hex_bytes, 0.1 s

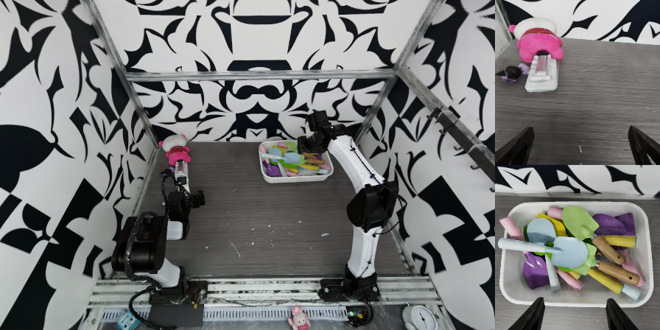R 252 676 629, -5 84 54, 100 2 5, 61. L -253 813 501, -2 38 92, 100 -6 4, 95. Camera 895, 0 78 62, 100 0 0

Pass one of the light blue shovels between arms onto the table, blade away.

7DF83C8047C87F07FD5F6800800800800800800000
